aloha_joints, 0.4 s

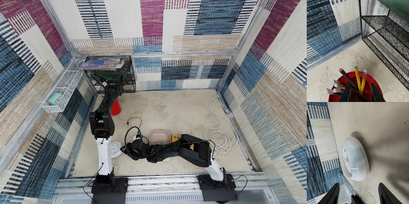R joints 72 124 70 23 -1 89, 179 233 51, 26 81 -52, -16 -50 -85, 58. L joints -5 130 126 -51 -43 -46, 561 373 198, 46 64 -61, 82 -58 2, 30. Camera -120 43 883, 65 0 -76, -3 -100 -2
[-0.089, 2.277, 2.206, -0.894, -0.749, -0.811, 0.32, 1.249, 2.165, 1.221, 0.399, -0.013, 1.558, 0.63]

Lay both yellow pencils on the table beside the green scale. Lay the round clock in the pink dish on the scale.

[-0.089, 2.277, 2.206, -0.894, -0.749, -0.811, 0.32, 1.256, 2.194, 1.238, 0.458, -0.005, 1.557, 0.64]
